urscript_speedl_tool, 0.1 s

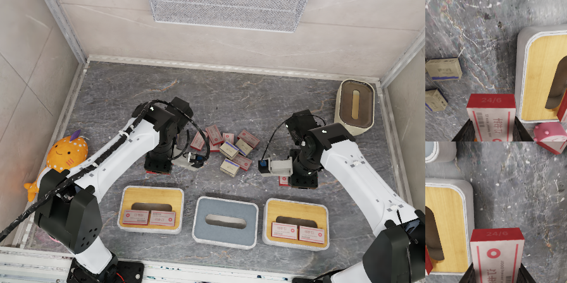R 245 787 284, 0 100 0, 9 0 100, 38. L -129 785 320, -12 99 2, -10 0 -99, 38. Camera 917, 2 89 45, 100 -2 0

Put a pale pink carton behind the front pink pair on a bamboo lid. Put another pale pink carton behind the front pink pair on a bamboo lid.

speedl(in_tool([0.013, -0.083, -0.012, -0.04, 0.00, 0.08]), a=5) # right
rq_move(196) # right
speedl(in_tool([0.015, 0.067, -0.007, 0.00, 0.00, 0.00]), a=5) # left
rq_move(195) # left
